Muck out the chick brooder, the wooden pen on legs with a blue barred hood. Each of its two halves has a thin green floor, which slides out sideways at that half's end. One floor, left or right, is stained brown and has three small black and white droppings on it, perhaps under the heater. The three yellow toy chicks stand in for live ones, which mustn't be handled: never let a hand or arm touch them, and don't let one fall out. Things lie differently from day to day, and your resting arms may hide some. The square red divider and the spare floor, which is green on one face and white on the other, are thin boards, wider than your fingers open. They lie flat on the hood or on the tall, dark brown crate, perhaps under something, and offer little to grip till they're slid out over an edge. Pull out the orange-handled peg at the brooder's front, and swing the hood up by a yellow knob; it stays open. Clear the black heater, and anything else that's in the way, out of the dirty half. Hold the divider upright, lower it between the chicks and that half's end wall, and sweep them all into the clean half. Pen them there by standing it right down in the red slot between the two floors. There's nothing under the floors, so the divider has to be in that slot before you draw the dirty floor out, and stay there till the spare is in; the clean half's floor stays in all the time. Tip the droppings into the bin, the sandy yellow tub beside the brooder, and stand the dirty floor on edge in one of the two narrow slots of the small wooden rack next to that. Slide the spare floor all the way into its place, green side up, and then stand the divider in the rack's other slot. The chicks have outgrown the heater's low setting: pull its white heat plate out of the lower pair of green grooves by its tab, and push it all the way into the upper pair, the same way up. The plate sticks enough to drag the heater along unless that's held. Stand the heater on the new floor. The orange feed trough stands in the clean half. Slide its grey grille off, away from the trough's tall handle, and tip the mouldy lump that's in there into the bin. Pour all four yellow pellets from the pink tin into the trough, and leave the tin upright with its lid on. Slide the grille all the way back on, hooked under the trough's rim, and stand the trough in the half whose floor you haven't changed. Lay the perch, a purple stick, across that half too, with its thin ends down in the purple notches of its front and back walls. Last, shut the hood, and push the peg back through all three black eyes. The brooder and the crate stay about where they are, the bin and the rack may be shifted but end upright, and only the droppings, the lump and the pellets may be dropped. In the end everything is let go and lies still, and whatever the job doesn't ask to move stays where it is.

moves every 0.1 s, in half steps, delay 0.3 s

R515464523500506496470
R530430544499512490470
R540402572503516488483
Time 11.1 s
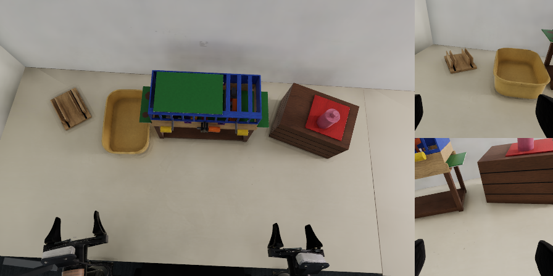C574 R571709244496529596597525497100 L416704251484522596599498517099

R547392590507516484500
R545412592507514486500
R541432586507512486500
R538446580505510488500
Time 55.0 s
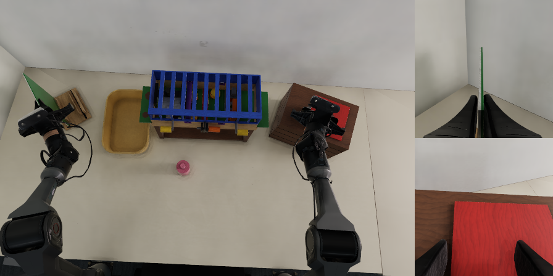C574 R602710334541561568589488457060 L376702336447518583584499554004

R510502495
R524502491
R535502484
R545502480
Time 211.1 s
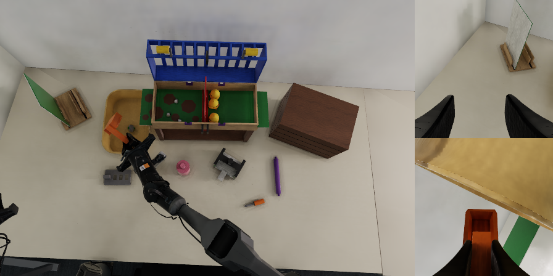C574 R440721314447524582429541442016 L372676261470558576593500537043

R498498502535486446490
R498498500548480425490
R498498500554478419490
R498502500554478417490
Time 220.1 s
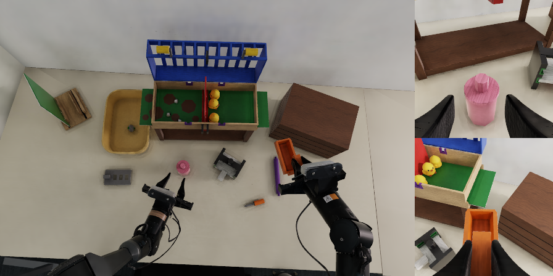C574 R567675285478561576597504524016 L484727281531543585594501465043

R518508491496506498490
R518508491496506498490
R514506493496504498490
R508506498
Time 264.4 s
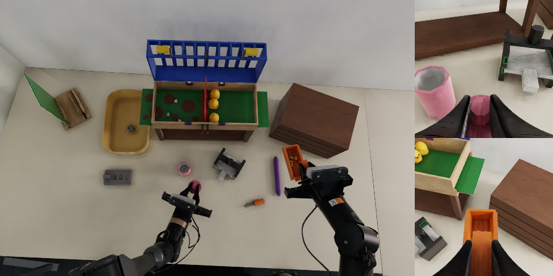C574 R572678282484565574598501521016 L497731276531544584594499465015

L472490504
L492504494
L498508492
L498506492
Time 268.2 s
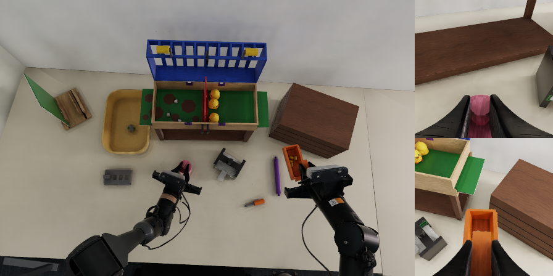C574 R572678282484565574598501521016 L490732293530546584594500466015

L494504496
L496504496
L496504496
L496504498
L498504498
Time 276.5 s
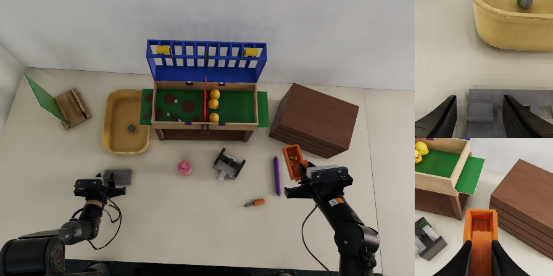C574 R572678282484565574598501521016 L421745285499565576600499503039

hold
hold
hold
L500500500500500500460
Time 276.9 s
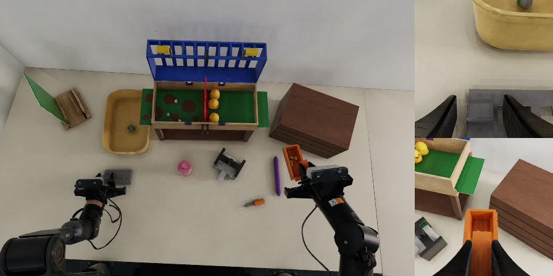C574 R572678282484565574598501521016 L421745285498565576600499503039

L500500500500502500460
L500500500500500500475
L500500500500500500479
L500500500500500500479
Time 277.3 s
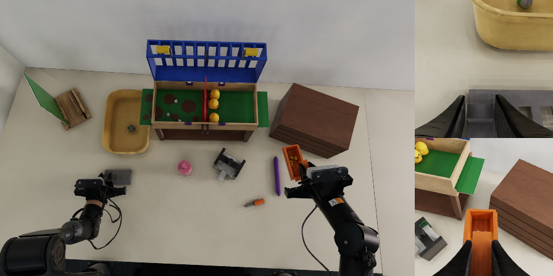C574 R572678282484565574598501521016 L421745285498564576600500503023

L500500500500500500479
R468502498500492500490 L500474500
R438506495500484500490 L500450500
R419508492500478500490 L500436498
R415510489502478500490 L500456496
R415510487502476500490 L502482494
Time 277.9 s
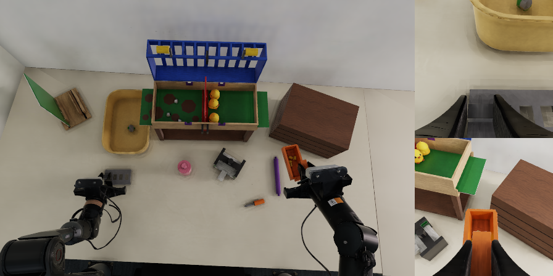C574 R570678283482565574597501523016 L421743285498564577600500503021

R417508486502478500490 L500496496
R417506486502478498490 L500468504504502506490
R415508489502478498490 L503436512511502511490
R417510488502478498490 L503418516515504515490
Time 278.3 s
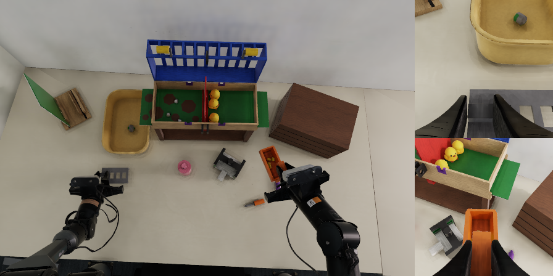C574 R556679282471565570593502536016 L420737285498564577600501502021

R417512490500478498490 L511414509515506513490
R415514491500476498490 L520416503512508507490
R415512493500476500490 L528418500512510505490
R416506495502476500490 L534418496512512501490
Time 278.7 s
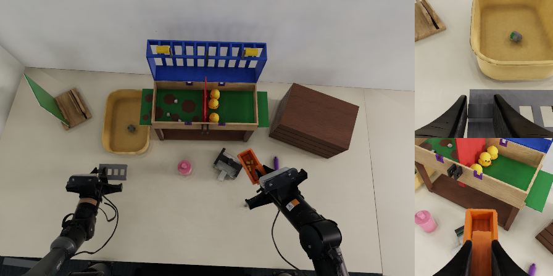C574 R541680280462564567588502548016 L421727287496559581600507501021

R414502495504478500490 L538418490512514501490
R414502495504478500490 L539420486512516499490
R442500497502484500490 L541422484510516499490
R472498500502492500490 L545422482510518497490
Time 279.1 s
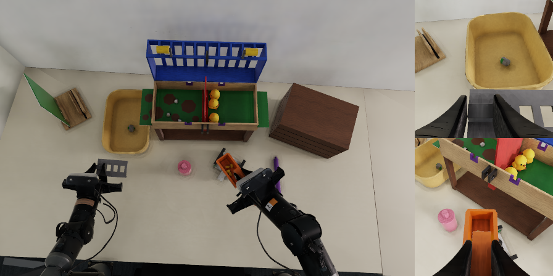C574 R526682278452565559579502561016 L426712288500551586599510494021

R492496502 L545424482510518499490
R494496500 L552426491506520498490
R494496500 L556430503500522500490
R494496500 L561432509496522500490
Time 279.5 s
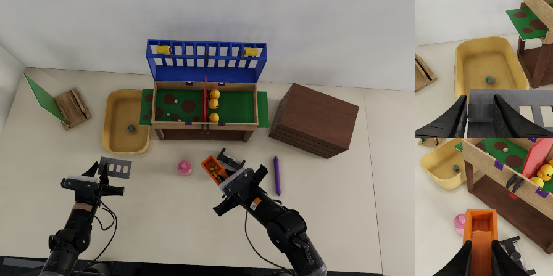C574 R519683277449565556575502566016 L432699286508544589598511485021

R496496502 L561450525490522503490
L564468539484520505490
L563482549480520505490
L563494551478520505490
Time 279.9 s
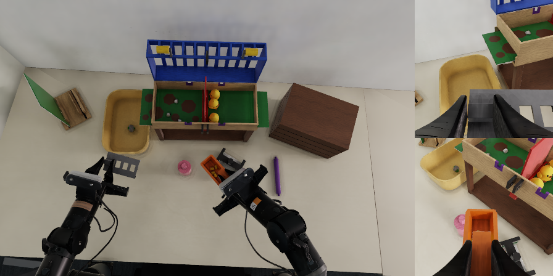C574 R519683278449565556575502566016 L442687289519544588596511473021

L565502551478522505490
L569508550478522503490
L573512546480524503490
L578512542482524501490
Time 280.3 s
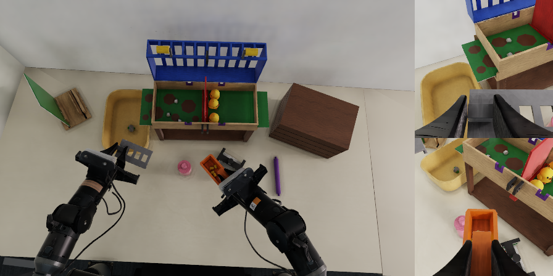C574 R518683278449565556575502566016 L451685298527553580592511462021

L580512538482526501490
L584512531484528499490
L583512523486530497490
L579510518488528497490
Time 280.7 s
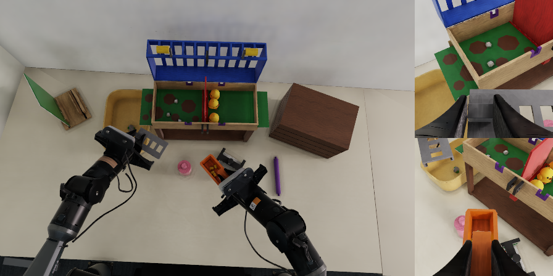C574 R518683278449565556575502566016 L463687307536561570586508449021

L559506509492522496490
L550502503494518496490
L544500500496516494490
L542498500496516494490
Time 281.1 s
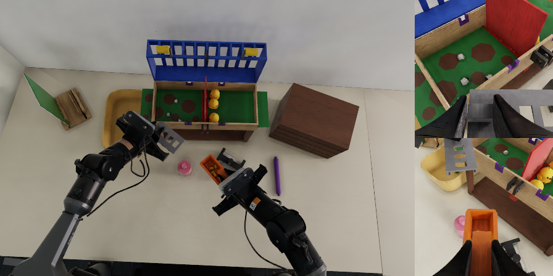C574 R518683278449565556575502566016 L474689312545565562578505438021

L538498498496516494490
L534498496496514496490
L530496494496512496490
L528496494496510496490
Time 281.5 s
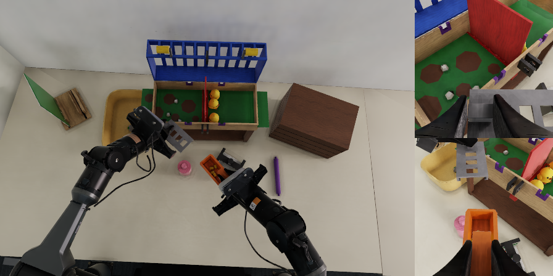C574 R518683278449565556575502566016 L481689314551565556573502431021

L526498495498510496490
L526498493498510496490
L522496493498508496490
L516496491496506496490
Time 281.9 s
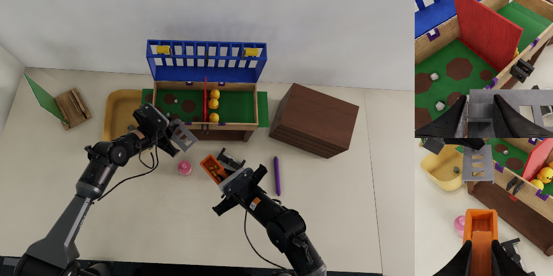C574 R518683278449565556575502566016 L484690315555564554570501428021

L510494491
L508496492
L508496492
L506496492
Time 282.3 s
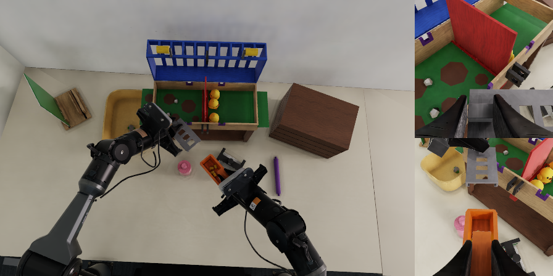C574 R518683278449565556575502566016 L486690315556564552568500426021

L504496494
L504496496
L502496498
hold
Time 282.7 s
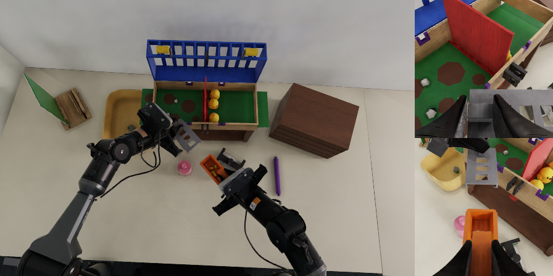C574 R518683278449565556575502566016 L487690314557564551567499426021

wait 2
L509500489
L517502481498500502490
L521502477
L511502485
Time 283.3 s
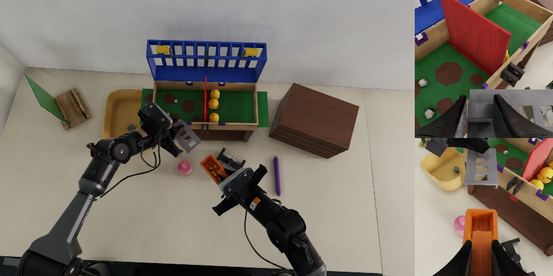C574 R518683278449565556575502566016 L487690314558564550567498426021

L503504490
L502504492
L503504490500498502490
L505504488
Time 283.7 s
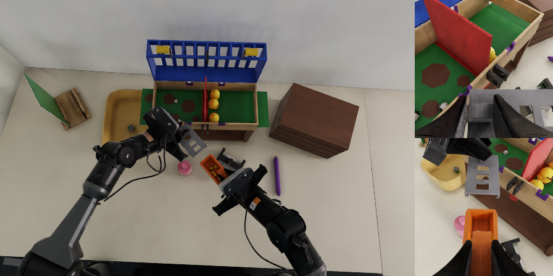C574 R518683278449565556575502566016 L491689311558565548565497424021

L505504488
L503504490
L500504496
L496502500
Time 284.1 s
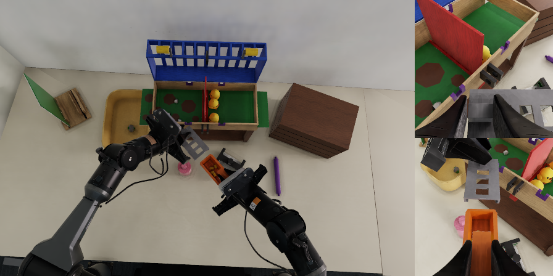C574 R518683278449565556575502566016 L492690309559566548565497424021

L494502502
L492502502
L492502502
L494502502
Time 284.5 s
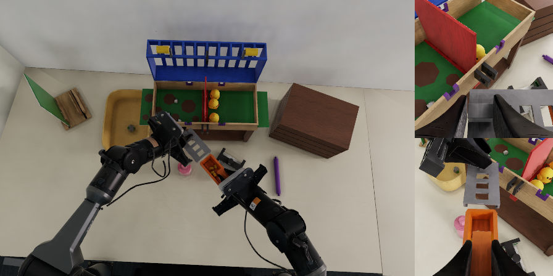C574 R518683278449565556575502566016 L493690308558566547565497424021

L494502502
hold
hold
hold
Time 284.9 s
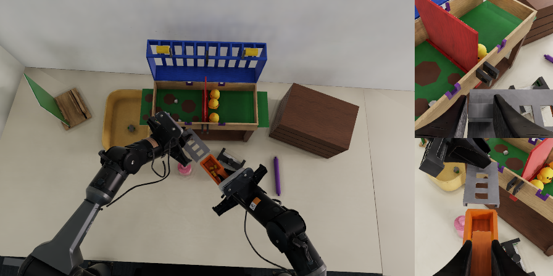C574 R518683278449565556575502566016 L493690308558566548566498425021

hold
L500498500502500500490
L502498500506500500490
L502498500506500500490
hold
L506498494
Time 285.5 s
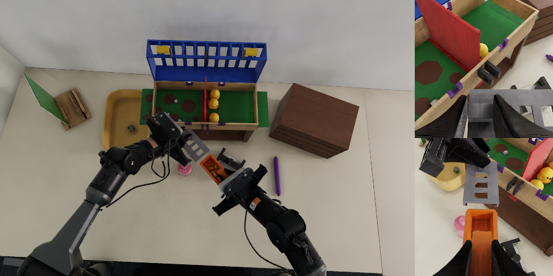C574 R518683278449565556575502566016 L492690308557566549566498425021

L511498489
L509498489
L509500489
L509500489
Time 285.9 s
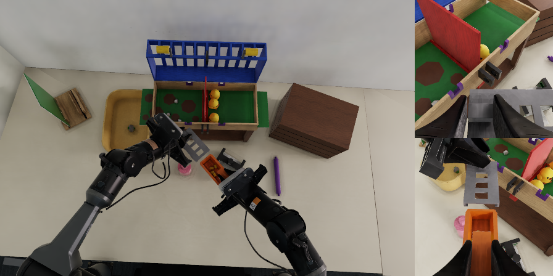C574 R518683278449565556575502566016 L493690307557565551567500425021

L508500492
L510500491
L509500489
L508500492
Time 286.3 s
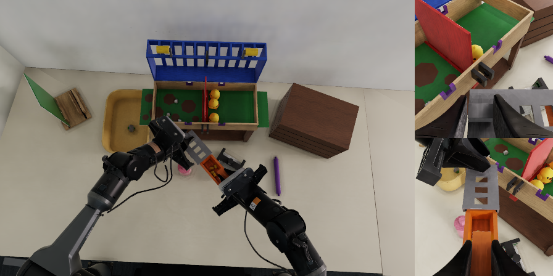C574 R518683278449565556575502566016 L494690306557564551566500425021

L506500496
hold
hold
hold
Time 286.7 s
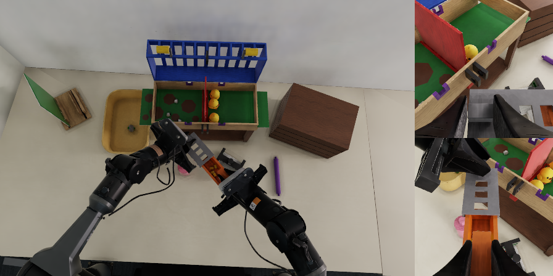C574 R518683278449565556575502566016 L496690304557564551566500425021

hold
L517500481
L532500464
L543500450
L543500450
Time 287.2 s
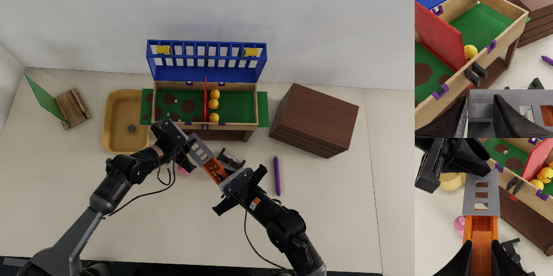C574 R518683278449565556575502566016 L496690304557564551566500425021

L528500466
L523500475
L521500477500500498490
L519500479
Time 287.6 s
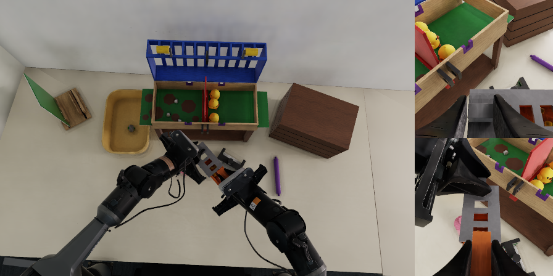C574 R518683278449565556575502566016 L503690296557565550566500425021

L517500481
L513500485
L511500487
L511500487
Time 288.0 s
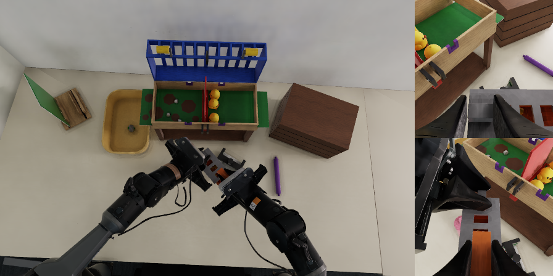C574 R518683278449565556575502566016 L507690292558564550566499425021

L511500487
L511502487
L507500490
L506500494
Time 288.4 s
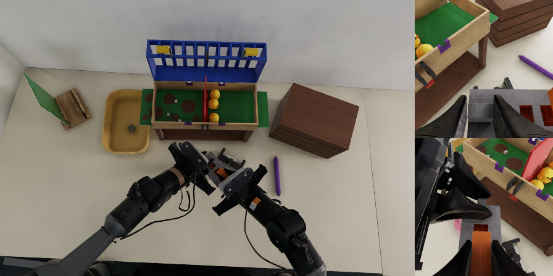C574 R518683278449565556575502566016 L509690290558564550566500425021

L504502494
L504502496
L506502496
L506502494
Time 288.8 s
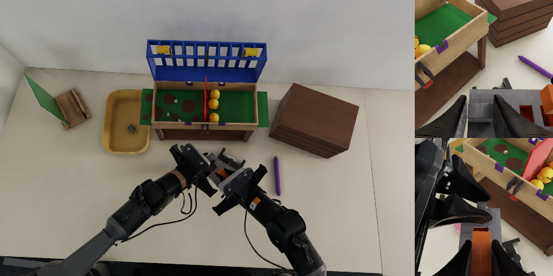C574 R518683278449565556575502566016 L509690289557564551566501425021

L504502494
L504502496
L504502496
L504502496
L504502496
